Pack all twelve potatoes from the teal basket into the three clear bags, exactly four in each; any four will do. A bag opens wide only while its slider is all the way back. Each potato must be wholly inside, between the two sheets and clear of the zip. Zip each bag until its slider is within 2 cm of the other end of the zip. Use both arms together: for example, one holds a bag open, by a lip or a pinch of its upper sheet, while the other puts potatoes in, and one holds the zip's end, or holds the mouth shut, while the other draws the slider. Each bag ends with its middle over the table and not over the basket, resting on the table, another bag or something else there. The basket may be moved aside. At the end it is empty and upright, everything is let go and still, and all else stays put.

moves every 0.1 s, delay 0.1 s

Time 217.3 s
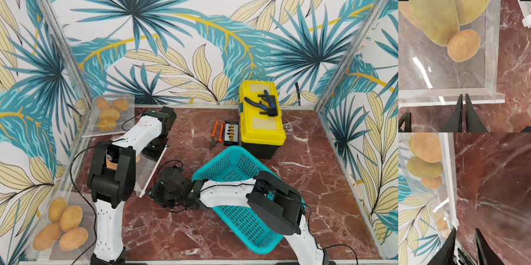C551 R459711343428564527560577478030 L459702377472595511534499594004

R484488507503500505500 L490517499498497506497
R488481506503500506500 L491517498498496505497
R489479505503500506500 L491517498498496505497
R489479505503500506478 L491517498498496504497
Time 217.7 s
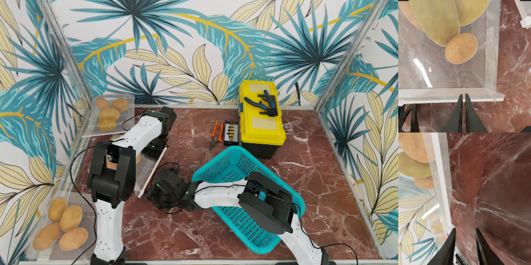C551 R457714343428564527560577478030 L459702377471595512535499594004

R489479505503500506478 L491516498498496505497
R491483504502500505489 L491517498498496505497
R497492501 L491516498498496505497
R499496499 L491516498498496505497
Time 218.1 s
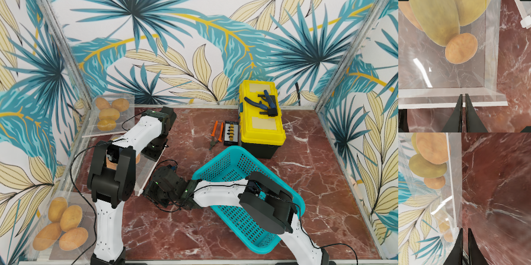C551 R454710345425560528557580480006 L459702377471595512535499594004

R500497499 L491516498498496505497
R503497509 L491516498498496505497
R506497519 L492516498498496504497
R509496529 L492516498497496503497
R511495536 L491515498497496502497
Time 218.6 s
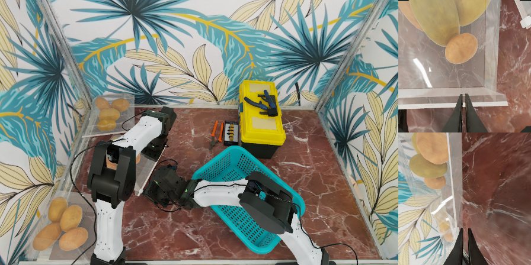C551 R455710345425560528557580479006 L459702377471595512535499594004

R513494543 L492513498496496498497
R512493543 L492512499495496495497
R513498542 L492512499495496496497
R513500541501497499500 L495512498496497496497
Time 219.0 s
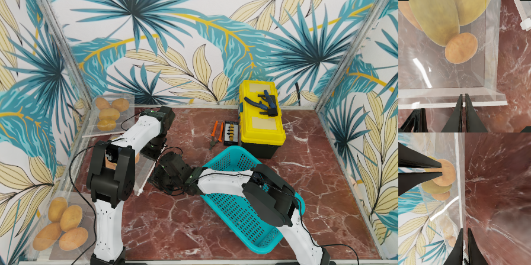C551 R458706359425558531554581479005 L458701378473596511535499594004

R513512526499496497500 L495512498496497499497
R517523523496496494500 L495513498496497499497
R519529524495496493500 L494512498496497500497
R516526521495496493500 L494513498496497500497
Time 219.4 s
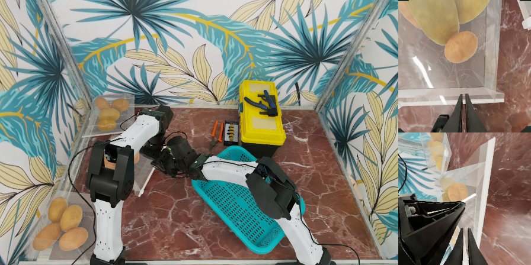C551 R461701372423554534551584481005 L458701378475596511534499594004

R517523524495496494500 L494512498497497500497
R520522529495496494500 L494512498497497500497
R518522524495496495500 L494513498496497500497
R519523526495496495500 L494513498496497500497
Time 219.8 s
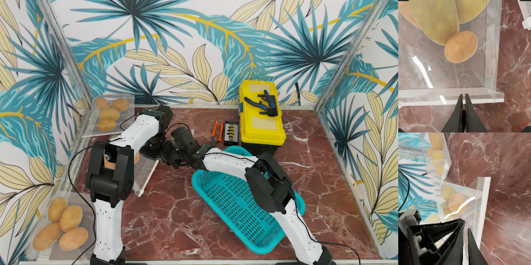C551 R463702382423555534552584482005 L458701378475596511534499594004

R520523527495496494500 L494513498496497500497
R516523522494496495500 L494513498496497500497
R518524522494495494500 L494512498497497500497
R520525524494496495500 L495513497497497501497
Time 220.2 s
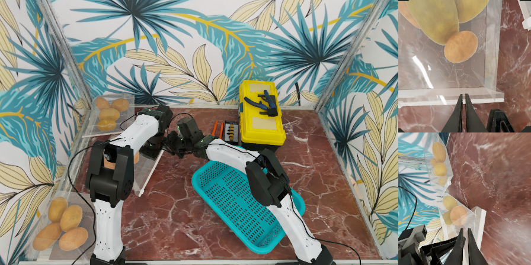C551 R467701394423554534552584482005 L458701378475596511534498594004

R518525521494496495500 L495513497496497501497
R515525510493497495500 L495513497496498501497
R511525498493496495500 L495513497496498501497
R508524492493496495500 L495513497496498501497
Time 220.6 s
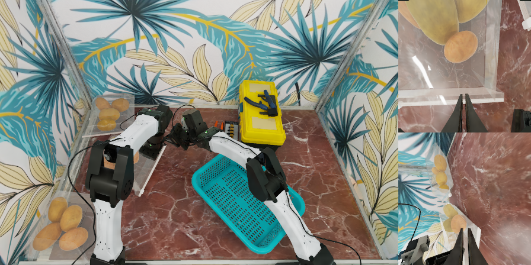C551 R471702403424555535552584482005 L458701378475596511534498594004

R505523490494496496500 L495512497496498501497
R504522491494496496515 L495512497496498501497
R504521492495497496515 L495512497496498501497
R504520493495497497508 L495512497496498501497
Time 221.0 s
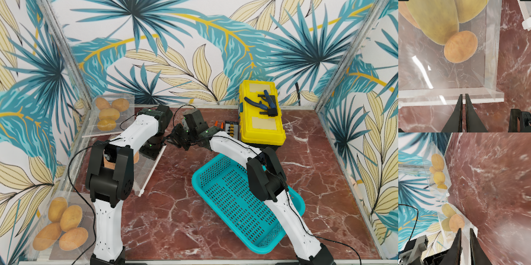C551 R472703402424556532553583481016 L458701378475596511534498594004

R504515496496498497500 L495512497496498501497
R503508498 L495512497496498501497
R502502500 L495512497496498501497
R508492499501500501506 L495512497496498501497
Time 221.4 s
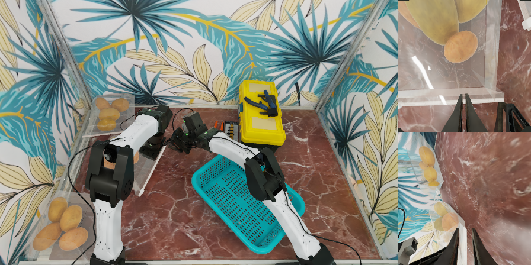C551 R472709400425560528557580479020 L458701378475596511534498594004

R512486498501501501506 L495512497496498501497
R515482496 L495512497496498501497
R511472500503501502500 L495512497496498501497
R509461503506501504505 L495512497496498501497
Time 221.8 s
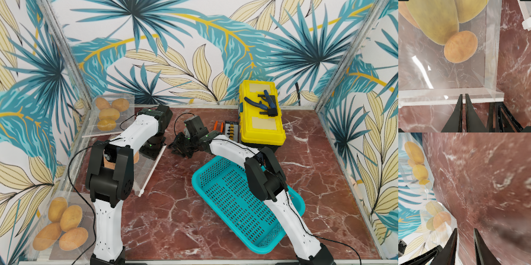C551 R475714397427564524559577476025 L458701378475596511534498594004

R508460503506501505505 L495512497496498501497
R508464501505500504500 L495512497496498501497
R508467502505500504500 L495512497496498501497
R508469502505501504500 L495512497496498501497
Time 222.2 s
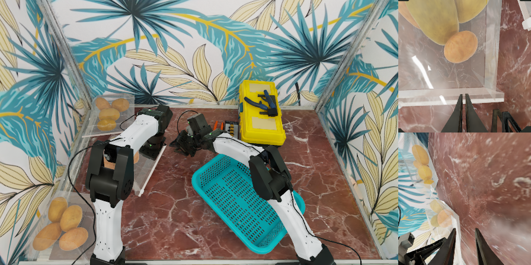C551 R478709397426563525558578477029 L458701378475596511534498594004

R508470500504501503500 L495512497496498501497
R507469501504501503500 L495512497496498501497
R504470502505501504500 L495512497496498501497
R504473502504500504500 L495512497496498501497
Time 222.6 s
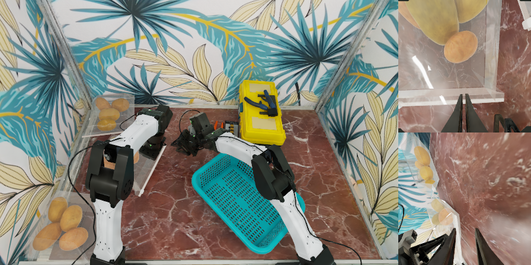C551 R480708396426563525558578477029 L458701378475596511534498594004

R503476502504500503500 L495512497496498501497
R502476503504501503500 L495512497496498501497
R501476503504501503500 L495512497496498501497
R501476503504501503500 L495512497496498501497
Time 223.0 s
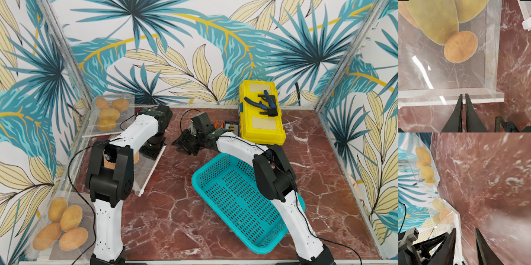C551 R480707396426562525558578477029 L458701378475596511534498594004

R501478503504501503500 L495512497496498501497
R500483503503501502500 L495512497496498501497
R501493502 L495512497496498501497
R501502501 L495512497496498501497
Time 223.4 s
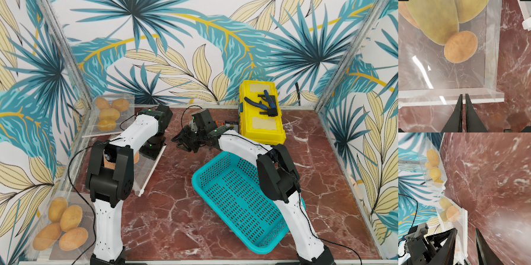C551 R480700397424559528556581480029 L458701378475596511534498594004

R501506500 L495512497496498501497
R501505500 L495512497496498501497
R501505500 L495512497496498501497
R500504501 L495512497496498501497
R500505500 L495512497496498501497
R500504500 L495512497496498501497
R501504501 L495512497496498501497
R500504500 L495512497496498501497
R500504500 L495512497496498501497
R500504500 L495512497496498501497
R500504500 L495512497496498501497
R500504500 L495512497496498501497
R500503500 L495512497496498501497
R500503500 L495512497496498501497
R500503500 L495512497496498501497
R495503485 L495512497496498501497
R490503471 L495512497496498501497
R488502460499500498500 L495512497496498501497
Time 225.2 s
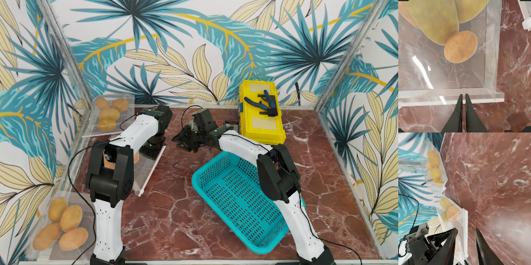C551 R481702396425560528556580478029 L458701378475596511534498594004

R485486467 L495512497496498501497
R479468469505499504500 L495512497496498501497
R480462470507500505500 L495512497496498501497
R483468464505501504500 L495512497496498501497
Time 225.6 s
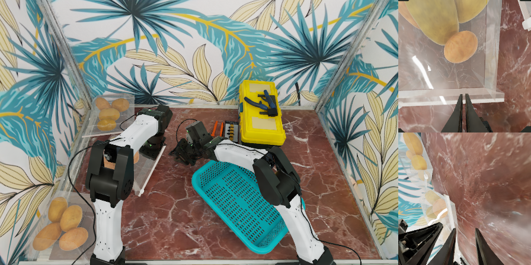C551 R478708384428565524561576475029 L458701378475596511534498594004

R485474472505501503500 L495512497496498501497
R484478470504501503500 L495512497496498501497
R485480469504502503500 L495512497496498501497
R485480463503502502500 L495512497496498501497
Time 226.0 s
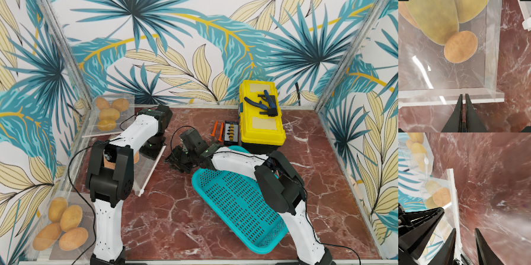C551 R474706373429566524561575476029 L458701378475596511534498594004

R486476471503501503500 L495512497496498501497
R484474471504501504500 L495512497496498501497
R485476469503502503500 L495512497496498501497
R486480465503502502500 L495512497496498501497
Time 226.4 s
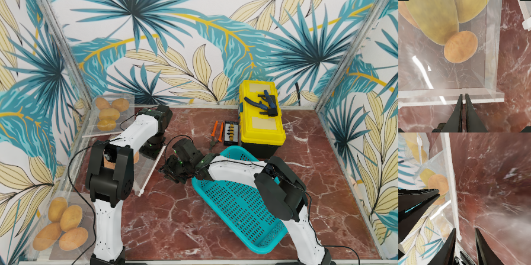C551 R470706363430567524562574476029 L458701378475596511534498594004

R483481461503501502500 L495512497497498502497
R484482465503501503500 L495513497497498503497
R487483473503502504500 L495513497498498504497
R490483483503502504500 L495514497498498504497
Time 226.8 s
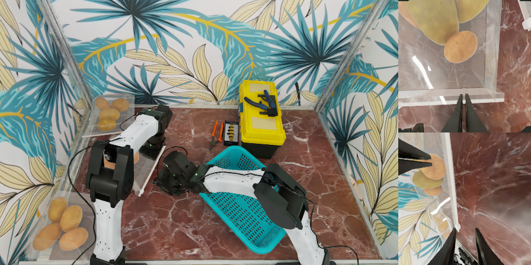C551 R465706350431568524564573476029 L458701378475596511534498594004

R491482487503502504500 L495514497498498505497
R491481489503502504500 L495514496498498506497
R491482488503501504500 L495514496498497506497
R492483488503501504500 L496515496498497506497
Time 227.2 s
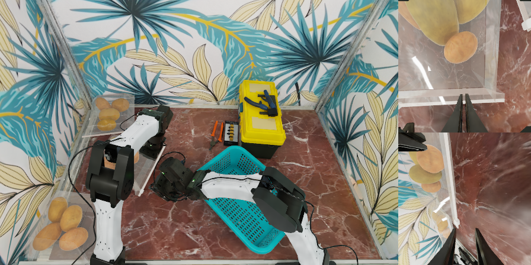C551 R463707346431568525564573475029 L458702378474596511534498594004

R493484489503501504500 L494515496498497507497
R494485489503501504500 L494515496498497507497
R494486489502500504500 L494516496499497507497
R494485490502500504500 L494516496499497508497
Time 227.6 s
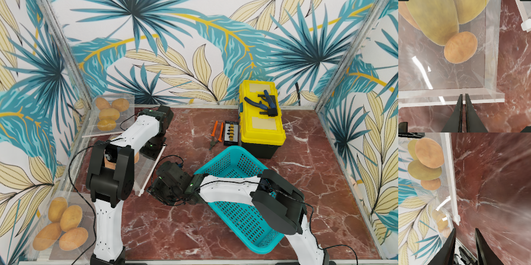C551 R462707344431568526563573475029 L458702378473596511534498594004

R495484493502500503500 L494516496498497507497
R496485495503500503500 L493515496498497506497
R497485496503500503500 L493515496498497505497
R497485496502500503500 L493515497498497505497
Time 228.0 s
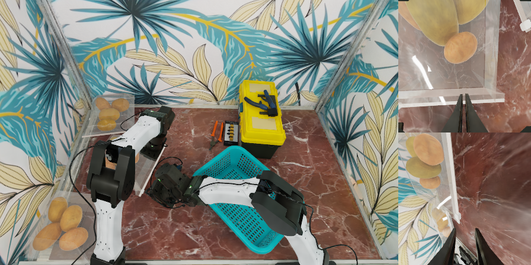C551 R461707342431568526563574475029 L458702378472595512534498594004

R497485496502500503500 L494515496498498505497
R497485496502500503500 L494515496497498505497
R497485496502500503500 L494515496497498505497
R498487498502500503500 L494515496497498505497
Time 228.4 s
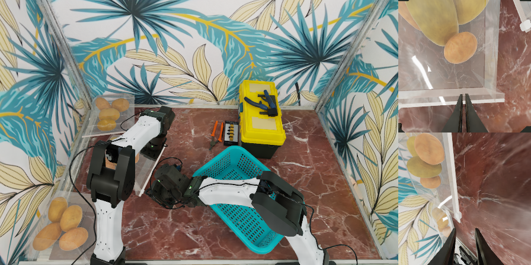C551 R460706342431567526563574476029 L458702378472595512534498594004

R499491500 L494515496498498505497
L494515496497498505497
R501503500 L494515496497498505497
R501504500 L494515496497498505497
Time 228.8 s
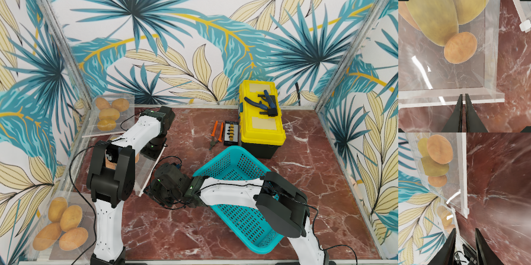C551 R460702341429565527560576477029 L458702378472595512534498594004

R501503500 L495515496497498505497
R500502500 L494515496497498505497
L494515496497498505497
L494515496497498505497
L494515496497498505497
L494515496497498505497
L494515496497498505497
L495515496497498505497
L495515496497498505497
L495515496497498505497
R494507504501499500500 L494515496497498505497
R489511508 L494515496497498505497
R486514510502498500500 L494515496497498505497
R486514510502498500500 L494515496497498505497
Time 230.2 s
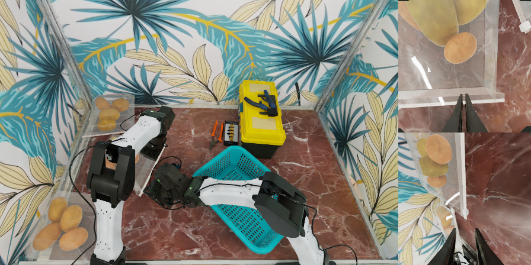C551 R459703342429565527560576477029 L458702378471595512533498594004

R488512509 L494515496497498505497
R488508509 L494515496497498505497
R488507509 L494515496497498505497
R489508508 L494515496497498505497
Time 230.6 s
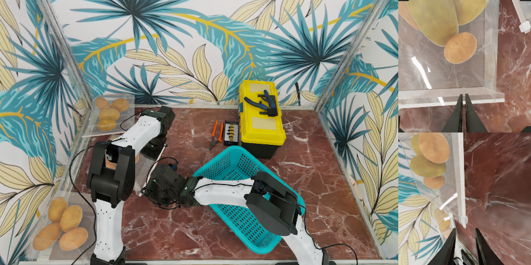C551 R456707343429565527561576478029 L458702378471595512533498594004

R490510507 L494515496497498505497
R490510507 L494515496497498505497
R492509506 L494515496497498505497
R494506505 L495515496497498505497
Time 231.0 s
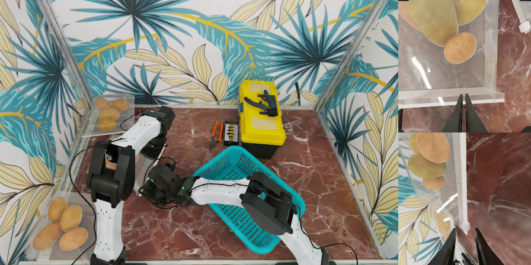C551 R454708344429565527561576478029 L458702378471595513533498594004

R496505505 L495515496497498505497
R496504505 L494516496497498505497
R496505505 L494515496497498505497
R496505504501498500478 L494515496497498505497
R497505503501498499478 L494515496497498505497
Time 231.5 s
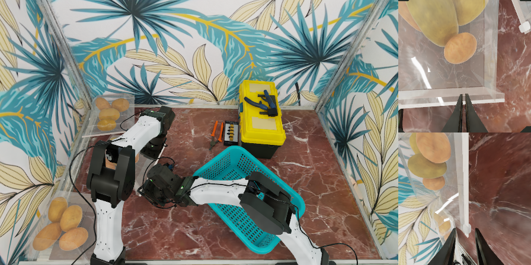C551 R453709345428564528561577479024 L458702379471595513533497594004

R499503501500499500489 L494516496497498505497
R498501500500499500495 L495516495497498504497
R498501500501499500495 L495516495497498504497
L495516495497498504497
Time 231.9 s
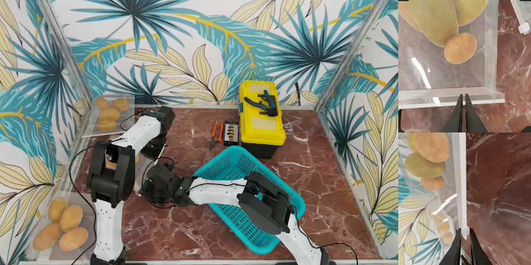C551 R452709345429565527561576479012 L457702379471595513533498594004

L496516495497498504497
L497515495496498504497
L497515495496498503497
L496515495496498503497
L496515495496498503497
L497515495496498503497
L497515495496498503497
L497515495496498504497
L497515495496498504497
L497515495496498503497
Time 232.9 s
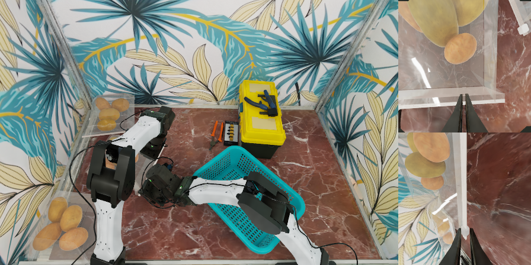C551 R452709345429564527561576479012 L457702379470594513533497594004

R503501510 L497516495496498503497
R506500519 L497515495496498503497
R509500528 L497515495496498503497
R513499536 L497515494496498503497
R515498542 L498514494495498501497
